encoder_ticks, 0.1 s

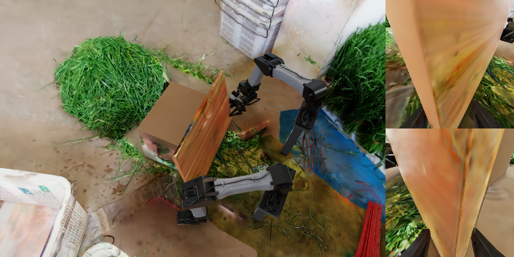R joints -31 195 116 -23 -75 -92, 387 -254 88, 46 85 -26, 84 -52 -18, 55. L joints 36 190 89 22 74 66, 342 259 88, 60 -76 -26, -73 -65 22, 60. Camera 102 691 1365, 27 -48 -83, -87 -49 0
1692,4267,3366,1790,1200,1002,55,2456,4211,3059,2302,2895,2803,60

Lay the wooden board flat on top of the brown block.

1696,4268,3360,1807,1195,1030,43,2452,4217,3061,2342,2888,2772,47
